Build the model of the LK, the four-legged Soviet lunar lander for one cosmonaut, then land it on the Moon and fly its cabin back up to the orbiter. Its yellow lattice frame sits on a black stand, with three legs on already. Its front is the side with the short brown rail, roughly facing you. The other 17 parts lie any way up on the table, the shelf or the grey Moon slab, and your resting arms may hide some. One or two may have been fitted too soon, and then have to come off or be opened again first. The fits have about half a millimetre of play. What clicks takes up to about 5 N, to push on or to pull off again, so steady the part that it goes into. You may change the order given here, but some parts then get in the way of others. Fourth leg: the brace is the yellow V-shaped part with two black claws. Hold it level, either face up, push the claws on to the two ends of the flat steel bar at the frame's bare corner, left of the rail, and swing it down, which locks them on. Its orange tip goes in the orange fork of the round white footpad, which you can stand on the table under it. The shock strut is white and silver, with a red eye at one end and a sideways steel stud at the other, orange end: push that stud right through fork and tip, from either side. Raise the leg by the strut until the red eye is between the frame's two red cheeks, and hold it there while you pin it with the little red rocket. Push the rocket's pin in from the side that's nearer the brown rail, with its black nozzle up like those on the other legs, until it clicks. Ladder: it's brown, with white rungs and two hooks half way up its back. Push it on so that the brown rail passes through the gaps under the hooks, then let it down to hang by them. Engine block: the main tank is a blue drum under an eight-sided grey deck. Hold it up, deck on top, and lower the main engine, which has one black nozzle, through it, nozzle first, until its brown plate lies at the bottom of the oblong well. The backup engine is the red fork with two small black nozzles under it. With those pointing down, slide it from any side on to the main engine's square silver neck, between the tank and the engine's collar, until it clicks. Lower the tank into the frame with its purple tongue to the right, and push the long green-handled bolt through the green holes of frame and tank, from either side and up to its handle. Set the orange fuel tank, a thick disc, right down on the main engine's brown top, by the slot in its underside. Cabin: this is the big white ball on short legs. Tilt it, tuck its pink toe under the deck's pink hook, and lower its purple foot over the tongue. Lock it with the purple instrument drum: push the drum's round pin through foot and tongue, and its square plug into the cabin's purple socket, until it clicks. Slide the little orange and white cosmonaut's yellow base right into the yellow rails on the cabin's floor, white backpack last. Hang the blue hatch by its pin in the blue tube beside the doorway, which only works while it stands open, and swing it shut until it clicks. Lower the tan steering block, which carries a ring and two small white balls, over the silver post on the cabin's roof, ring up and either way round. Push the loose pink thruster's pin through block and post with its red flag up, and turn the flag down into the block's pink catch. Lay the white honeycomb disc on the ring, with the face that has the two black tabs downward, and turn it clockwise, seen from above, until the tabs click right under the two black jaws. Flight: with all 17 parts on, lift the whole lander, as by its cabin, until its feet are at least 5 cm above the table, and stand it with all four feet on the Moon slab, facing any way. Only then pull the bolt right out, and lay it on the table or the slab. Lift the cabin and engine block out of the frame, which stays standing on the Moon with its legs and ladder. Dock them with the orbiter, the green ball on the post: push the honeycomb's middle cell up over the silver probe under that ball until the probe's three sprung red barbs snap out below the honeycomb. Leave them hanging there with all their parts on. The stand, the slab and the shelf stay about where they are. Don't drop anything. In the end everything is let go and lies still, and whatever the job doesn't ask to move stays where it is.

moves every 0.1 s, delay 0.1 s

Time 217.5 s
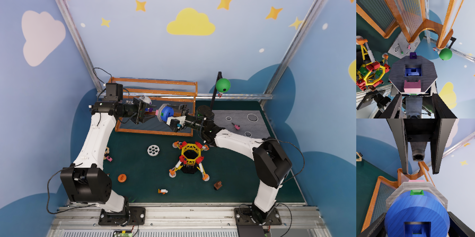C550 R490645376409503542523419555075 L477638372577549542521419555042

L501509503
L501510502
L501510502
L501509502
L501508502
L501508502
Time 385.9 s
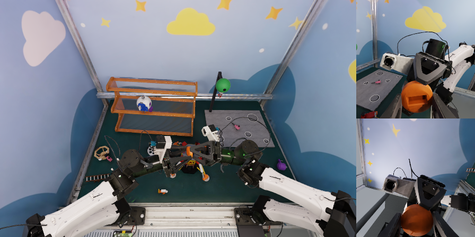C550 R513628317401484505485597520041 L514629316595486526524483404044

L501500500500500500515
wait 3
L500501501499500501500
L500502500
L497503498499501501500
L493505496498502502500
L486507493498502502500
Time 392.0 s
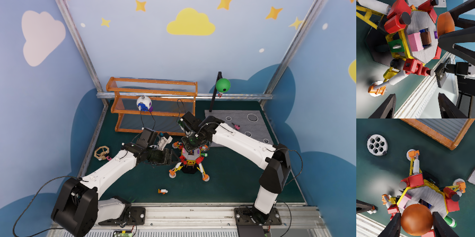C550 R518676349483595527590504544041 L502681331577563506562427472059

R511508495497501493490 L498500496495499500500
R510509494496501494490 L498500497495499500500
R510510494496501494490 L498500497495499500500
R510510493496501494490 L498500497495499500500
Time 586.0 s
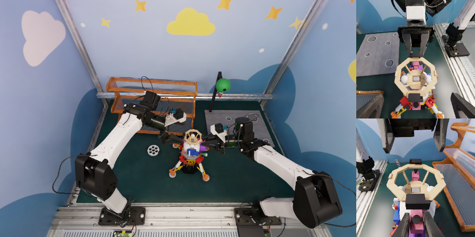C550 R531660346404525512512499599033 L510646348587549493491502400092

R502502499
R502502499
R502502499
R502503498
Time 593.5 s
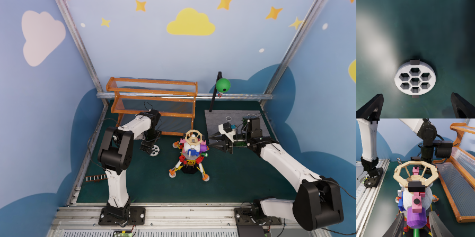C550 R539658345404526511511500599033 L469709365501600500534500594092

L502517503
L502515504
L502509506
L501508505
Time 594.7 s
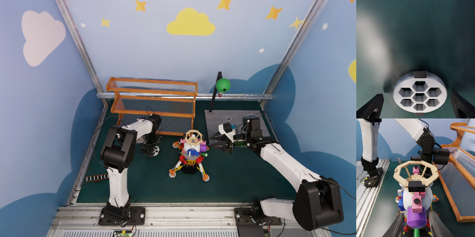C550 R539658345404526511511501599033 L469716364499600499534501594092

L501503504
L501503503
L501503503
L501503503
L501503503
L501503503
L501502502
L500502502
hold
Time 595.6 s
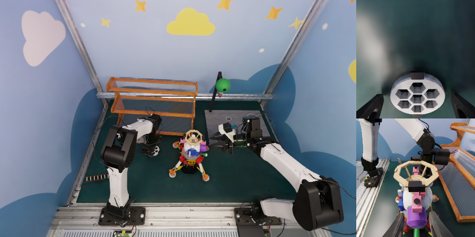C550 R539658345404526511511501599033 L469716365500600500534500594092

hold
hold
hold
L500500500500500500463
L500500500500500500463
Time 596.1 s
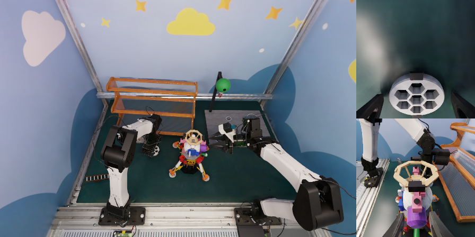C550 R539658345404526511511501599033 L469717365500600500534500594075

L500500500500500500480
L500500500500500500488
L500499500500500500488
L500500500500500500488
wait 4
R499493502488502501500 L499494500500501500490
R498487504475504502500 L498489500500502501490
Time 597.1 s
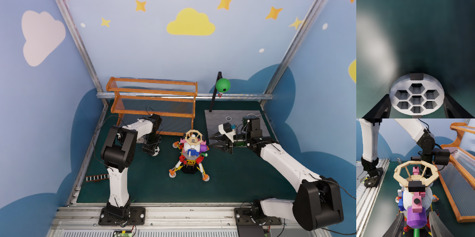C550 R539658345404526511512502599033 L469717365500600500534500594069

R495468517468507505500 L501474508507506500490
R493450530465509507500 L504460516515509499490
R483441537463510509500 L509440519526514496490
R475439539461509510500 L513425520535518495490
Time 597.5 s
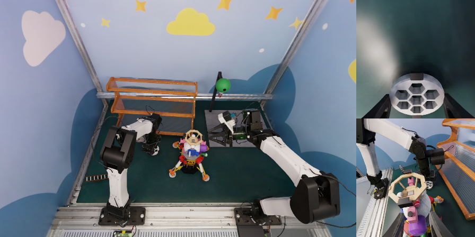C550 R537646353404524511519530593033 L469711367500600508539493592069

R463450533458507511500 L514422515540521494490
R454458529458505511500 L515424516542522494490
R448467525457505511514 L515428516543523495490
R446470525457506511514 L516428517544523495490
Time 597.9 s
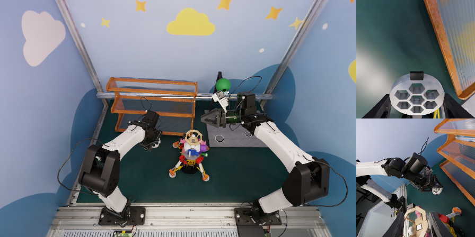C550 R525634362402518506517567572039 L472690367511590541553460574069

R443473524459506510530 L518424516546524494490
R441474524460506510523 L520420515547524493490
R444475523466505509531 L522416514548525492490
R447477521471504509519 L523413512549525492490
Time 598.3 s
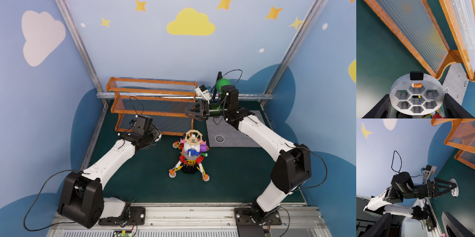C550 R507631367401513501512592537078 L476674367526568568562434542069

R459480517480504507512 L522411509550526492490
R468482513488503506500 L520408506552525492490
R481484509495503505500 L518405502553525492490
R488485508499503504500 L518402497555525493490
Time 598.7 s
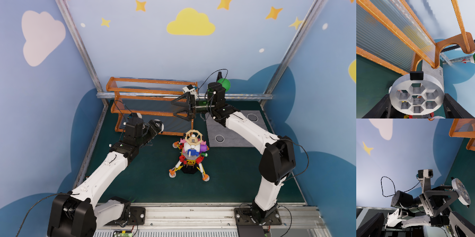C550 R497629370400509498509598518089 L479658369545537581561421502069

R493487507502503504500 L515404494554524494490
R493488506503503503500 L513407491553523495490
R493489506504503503500 L510419491546520496490
R494490506504503503500 L509433493540517497490
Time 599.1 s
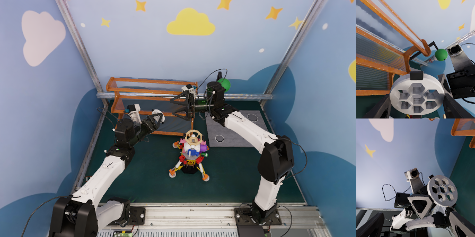C550 R496628370400509499508598515089 L481640371561503579552424463069

R494490505504503503500 L507450493531513499490
R494490505505502502500 L505461493525510500490
R493491505505502502500 L503466490520507501490
R494491505505502502500 L502470489517505501490
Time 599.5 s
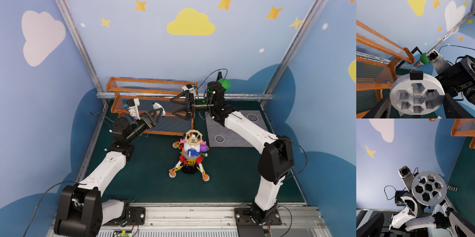C550 R496628370400508499508598516089 L482635373567490574547429447069

R494493505504502502500 L502472489514504501490
R494493505504502502500 L501475490513503501490
R494493505504502502500 L500476491512502501490
R494493505504502502500 L500477492512502501490
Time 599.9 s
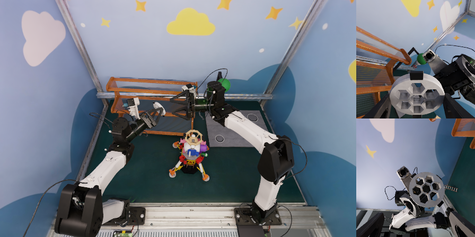C550 R496627370400508499508598516089 L483633372568488572546430445069

R493493505504502502500 L500477492512502501490
R494493505504502502500 L500477492512502501490
R494493504504502502500 L500478492512502501490
R495493503504502502500 L500478492511502501490
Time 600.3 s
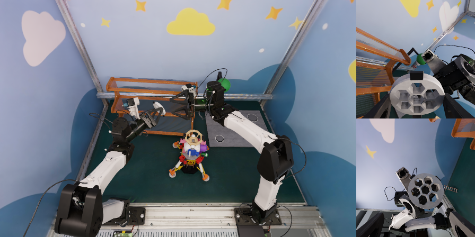C550 R496628371400508500508598516089 L483633372568488572546431445069

R495493503504502502500 L500478492511502501490
R495493503504502502500 L500479492511502501490
R496493502503501502500 L500479492511502501490
R496494502503501502500 L500479492511502501490
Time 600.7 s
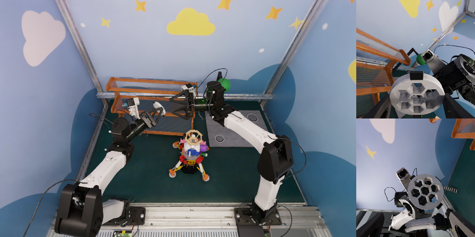C550 R496627371400508500508598516089 L483633372568487572546431444069

R496494502503501502500 L500479492511502501490
R496494502503501501500 L500479492511502501490
R496494502503501501500 L500480493510501501490
R496495502503501501500 L500483494508501501490
R496495502503501501500 L500487495506501500490
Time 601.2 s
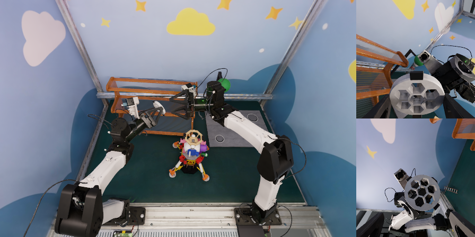C550 R496627371400507500507598517089 L483631371569484570546435440069

R496495502503501501500 L500489496504500500490
R496495502503501501500 L499489496504500500490
R496495502503501501500 L499491497
R496496502503501501500 L499491497
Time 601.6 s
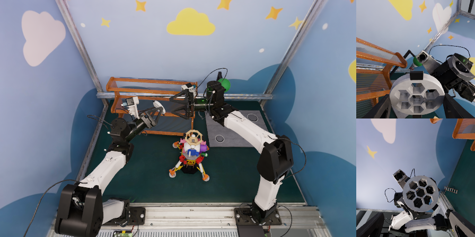C550 R495626371400507500507598517089 L483630371570483570546435439069

R497498502 L499491497
R499499502 L499491497
R499499502 L500491497
R500498501 L500492497
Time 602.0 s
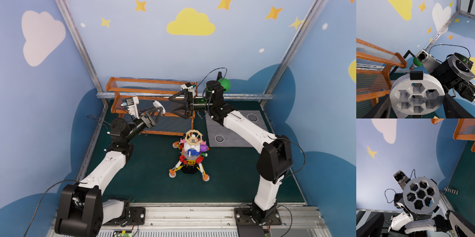C550 R495626371400507501507598518089 L483630370570483570546436439069

R500498501 L500493498
R500498501 L500493498
R500498501 L500493498
R500498501 L500493498
R500498501 L500493498
R500498501 L500493498
R500498501 L500494498
L500495499
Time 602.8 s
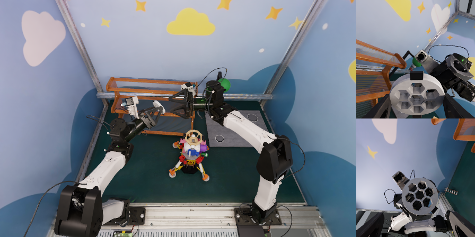C550 R495626371400507501507598519089 L483629370570482570546437438069

L500496500
L500497500
L500497500
L500497500
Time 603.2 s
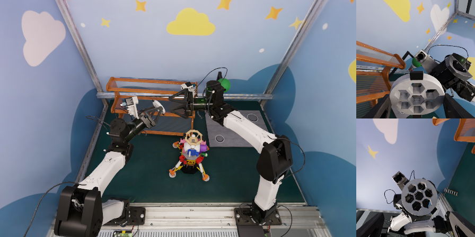C550 R495626371400507501507598520089 L483628370569482570546437438069

L500497500
L500497500
L500497500
L500497500
L500497500
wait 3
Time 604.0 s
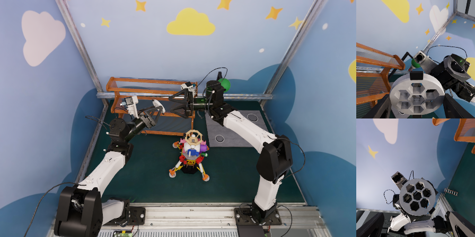C550 R495626371400507501507598520089 L483627370569481569546437437069

hold
R495501501
R491502501499501500500
R487503500
R485504499
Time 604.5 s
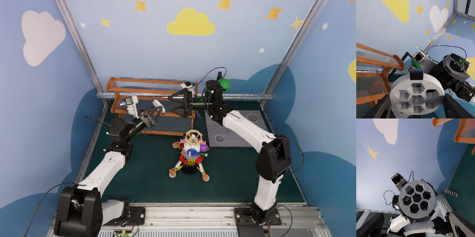C550 R493626372400507502507598520089 L483627370569481569546437437069

R486502500
R488501501
R490500500
R491499499
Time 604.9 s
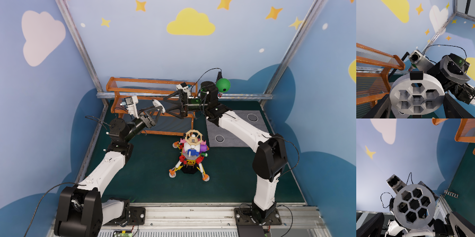C550 R489627372400507502507598520089 L483627370569481569546437437069

R490499499
R490499499
R493500499
R496501499
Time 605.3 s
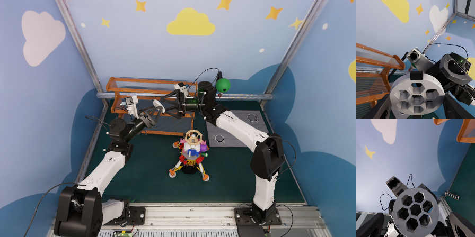C550 R486627371400507502507598521089 L483627370569481569546437437069

hold
hold
hold
hold
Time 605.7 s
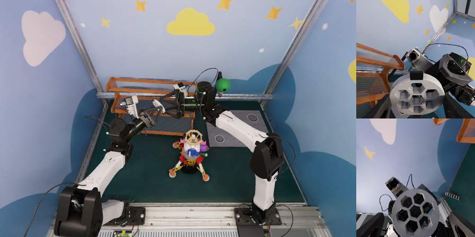C550 R486627372400507502507598520089 L483627370569481569546437437069

hold
hold
hold
hold
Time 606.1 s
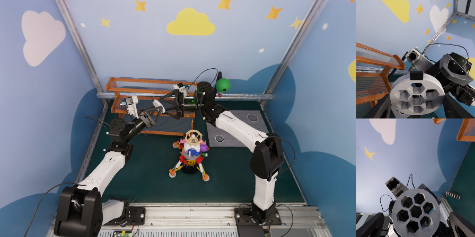C550 R486627371400507502507598519089 L483628370569481569546437437069

R497500500
R494500500
R492499500
R491500500
R495501501
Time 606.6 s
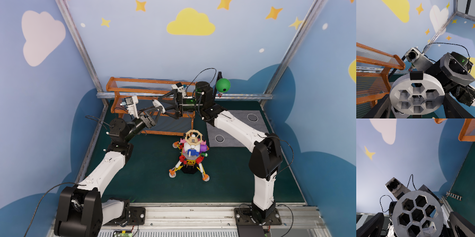C550 R483626371400506502506598520089 L483628370569481569546437437069

R498502501
R500503502
R500503501
R500503501
R500503501
R500502501
R500503501
R500502501
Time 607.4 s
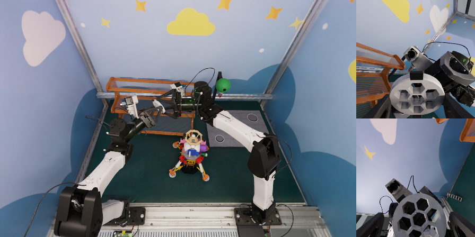C550 R482626371400506502506598520089 L483628370569481569546437437069

R501503500
R501502500
R501502500
R501503500
R501502500
R501502500
R501502500
R501502500
R501502500
R501502500
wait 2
